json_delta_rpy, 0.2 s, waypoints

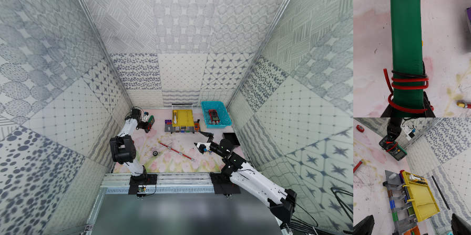R 213 -99 253, 64 75 -17, 57 -32 76, 92. L 403 330 128, 39 -16 -91, -29 -96 4, 28. Camera -113 57 887, 63 -1 -77, -1 -100 0

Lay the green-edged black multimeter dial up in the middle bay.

{"right": {"position": {"x": -24.3, "y": 20.0, "z": -54.8}, "rotation": {"roll": -20.3, "pitch": -13.8, "yaw": 0.9}, "grip": 1.00}, "left": {"position": {"x": -78.7, "y": -45.7, "z": 26.8}, "rotation": {"roll": -2.3, "pitch": -0.8, "yaw": -20.3}, "grip": 0.00}}
